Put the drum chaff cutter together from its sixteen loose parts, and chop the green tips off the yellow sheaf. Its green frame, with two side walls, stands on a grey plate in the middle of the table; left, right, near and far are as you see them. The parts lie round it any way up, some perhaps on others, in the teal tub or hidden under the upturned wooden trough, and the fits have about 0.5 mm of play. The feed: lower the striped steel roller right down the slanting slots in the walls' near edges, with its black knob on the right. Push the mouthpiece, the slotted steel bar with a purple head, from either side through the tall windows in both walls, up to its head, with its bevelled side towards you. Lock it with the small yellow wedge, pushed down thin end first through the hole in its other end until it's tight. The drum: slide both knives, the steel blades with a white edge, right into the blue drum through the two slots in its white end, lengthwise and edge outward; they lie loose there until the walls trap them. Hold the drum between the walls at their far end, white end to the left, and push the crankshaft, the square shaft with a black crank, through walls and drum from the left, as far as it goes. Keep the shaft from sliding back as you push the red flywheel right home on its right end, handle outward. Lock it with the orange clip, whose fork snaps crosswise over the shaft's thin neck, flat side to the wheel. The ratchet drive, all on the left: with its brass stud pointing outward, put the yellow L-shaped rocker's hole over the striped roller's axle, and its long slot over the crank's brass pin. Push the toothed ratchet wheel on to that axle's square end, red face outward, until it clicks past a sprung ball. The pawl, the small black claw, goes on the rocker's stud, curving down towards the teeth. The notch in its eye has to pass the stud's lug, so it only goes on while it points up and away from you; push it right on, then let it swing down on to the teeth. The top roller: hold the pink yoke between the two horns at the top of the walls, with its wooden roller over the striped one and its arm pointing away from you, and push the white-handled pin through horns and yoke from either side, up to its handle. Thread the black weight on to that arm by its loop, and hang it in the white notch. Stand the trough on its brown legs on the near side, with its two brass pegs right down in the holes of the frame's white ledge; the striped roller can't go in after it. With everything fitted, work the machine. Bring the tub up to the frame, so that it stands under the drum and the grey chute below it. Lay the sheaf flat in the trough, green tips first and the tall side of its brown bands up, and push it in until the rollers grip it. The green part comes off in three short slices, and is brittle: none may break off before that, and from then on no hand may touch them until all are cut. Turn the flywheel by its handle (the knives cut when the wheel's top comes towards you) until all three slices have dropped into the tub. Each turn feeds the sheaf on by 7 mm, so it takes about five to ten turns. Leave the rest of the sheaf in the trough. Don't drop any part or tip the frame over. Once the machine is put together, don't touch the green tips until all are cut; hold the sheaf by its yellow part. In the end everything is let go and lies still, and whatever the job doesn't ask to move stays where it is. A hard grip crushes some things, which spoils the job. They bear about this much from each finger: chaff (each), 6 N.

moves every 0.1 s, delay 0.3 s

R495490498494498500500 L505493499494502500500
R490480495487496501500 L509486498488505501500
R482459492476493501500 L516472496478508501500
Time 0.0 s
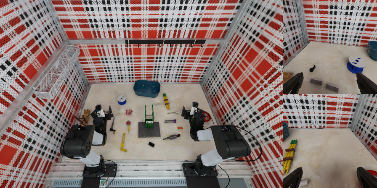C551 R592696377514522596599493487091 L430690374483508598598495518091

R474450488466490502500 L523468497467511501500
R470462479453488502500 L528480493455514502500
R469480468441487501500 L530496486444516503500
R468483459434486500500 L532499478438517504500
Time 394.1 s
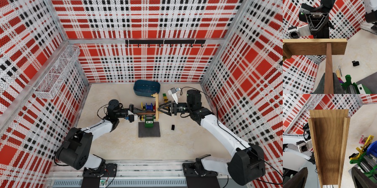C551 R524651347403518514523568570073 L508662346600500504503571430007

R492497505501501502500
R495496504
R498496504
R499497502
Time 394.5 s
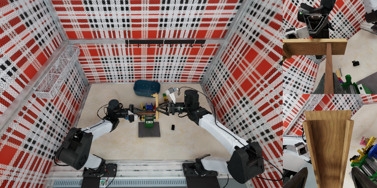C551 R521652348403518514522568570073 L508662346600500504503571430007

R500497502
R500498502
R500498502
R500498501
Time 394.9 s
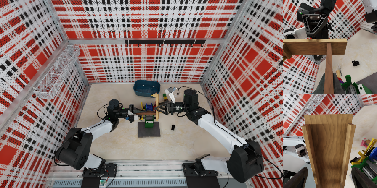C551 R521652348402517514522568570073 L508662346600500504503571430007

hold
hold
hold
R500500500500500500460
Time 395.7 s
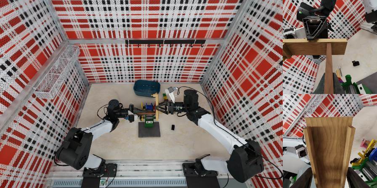C551 R521651349403516515522568570044 L508662346600500504503571430007

R500500500500500500489
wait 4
L500500500500500500526
L500500500500500500526
L500500500500500500520
hold
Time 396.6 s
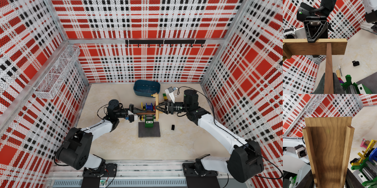C551 R521651349403517515522568570044 L508662346600500504503571430021

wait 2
L489501500
L481501500
L476502499
L481505496
L485509493498503502500
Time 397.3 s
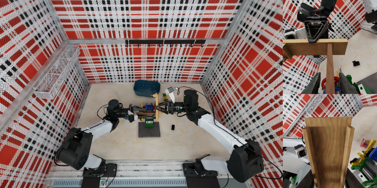C551 R521651349403517515522568570044 L505660347600499506505573432031

L487510493497503502500
L487511494496502502500
L488511494496502501500
L488512494495502501500
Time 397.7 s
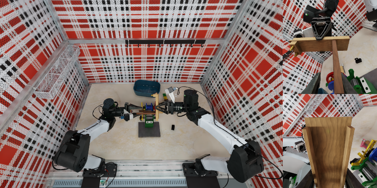C551 R521651349403516515522568570044 L500659347600499505505574433031

L488512494495502501500
L488511494496502501500
L491510494496502501500
L494511494495502501500
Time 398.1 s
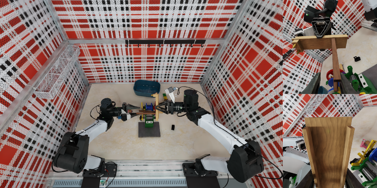C551 R521651349403516515522568570044 L497659347600499505504574433031

L497512494495502501500
L497512494495501501500
L497512495495501501500
L497511495495501501500
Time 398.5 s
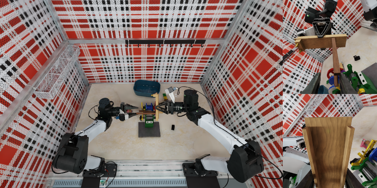C551 R521651349403516515522568570044 L496659347600499505504575434032

L498509497495501501500
L499506498497501501500
L500503499
L500502499
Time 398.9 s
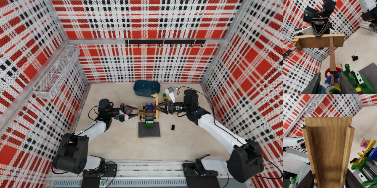C551 R521651349403517515522568570044 L495661346600500504503573432032

hold
hold
hold
hold
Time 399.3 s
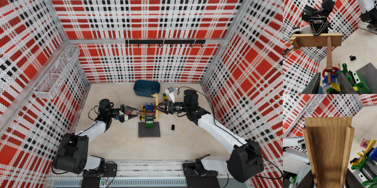C551 R521651349403517515522568570044 L495662345600500503502572430032

R499499496498502495490 L493501504496494500500
R498498491496504490490 L486503507491488500500
R496498484492508481490 L473506514482477500500
R497498478490512474490 L465508520475469501500
R500507474487515469490 L460510524470464501500
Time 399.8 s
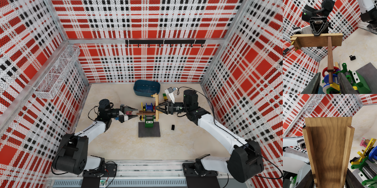C551 R520653348403521515525570567044 L493663345600500507504571429032

R504520474483518465490 L458514527466462501500
R508535476481520462490 L456519528463460500500
R510542478479522461490 L454524528462459500500
R511548480480523460490 L453524527462459500500
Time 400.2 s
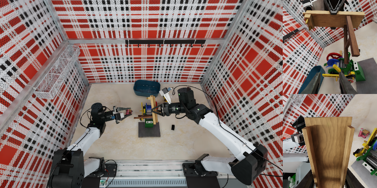C551 R515650339412544518546566560044 L481662350593505537528556422032

R513549480480523460490 L451520527463458500500
R514548480482523461490 L450515527465458500500
R515547480483523461490 L448514526466457500500
R515550478484523462490 L447515524467457501500
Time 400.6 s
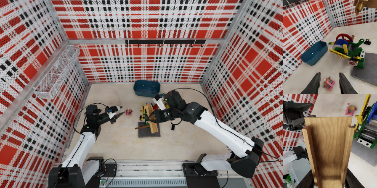C551 R512661330437576517575553540044 L468669356573525564557529424032

R515552477485523462490 L446516523466457501500
R515553483487521464490 L445517521466456501500
R515551489488519467490 L444517519467456502500
R515534507493515477490 L444516517468456502500
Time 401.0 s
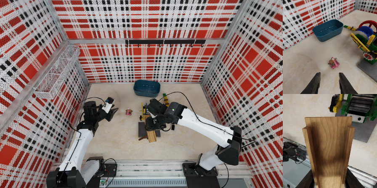C551 R511677322471595508594527520044 L455672363544549575583509445032

R515518520497511485490 L443515515468456503500
R514502524500507492490 L451512511473461503500
R513497524502505495490 L459510506478467503500
R513498515501503494490 L473507500486478502500
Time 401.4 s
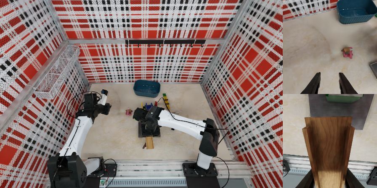C551 R510692322496600498600504506044 L439677371511576564599499485032

R513501506500501494490 L483503499492486502500
R512501502500501494490 L490500500497491501500
R512501502500501494490 L494497504500494501500
R513501502500501494490 L495495506501496501500
